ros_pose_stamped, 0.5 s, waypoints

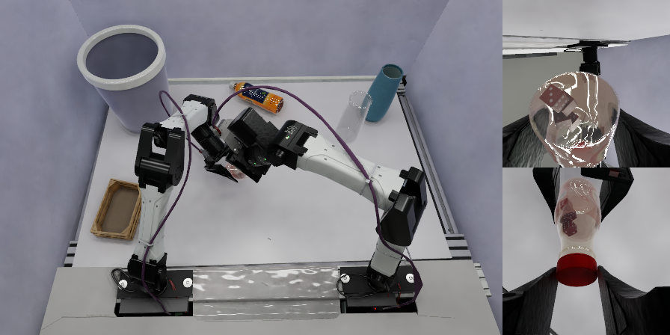R 260 36 209, 40 37 -84, 83 -53 16, 40. L 297 68 109, -51 -60 -62, 73 -68 6, 60. Camera -171 49 956, 50 -1 -87, -2 -100 0
right_pose: {position: {x: 0.2595, y: 0.0362, z: 0.2086}, orientation: {x: -0.830, y: -0.481, z: -0.276, w: 0.062}}
right_gripper: {position: 0.0404}
left_pose: {position: {x: 0.2971, y: 0.0684, z: 0.1087}, orientation: {x: 0.828, y: 0.350, z: -0.390, w: 0.199}}
left_gripper: {position: 0.0597}

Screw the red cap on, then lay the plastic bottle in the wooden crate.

right_pose: {position: {x: 0.2659, y: 0.0411, z: 0.2007}, orientation: {x: -0.904, y: -0.316, z: -0.263, w: 0.120}}
right_gripper: {position: 0.0336}
left_pose: {position: {x: 0.2973, y: 0.0685, z: 0.1086}, orientation: {x: 0.828, y: 0.348, z: -0.391, w: 0.199}}
left_gripper: {position: 0.0565}
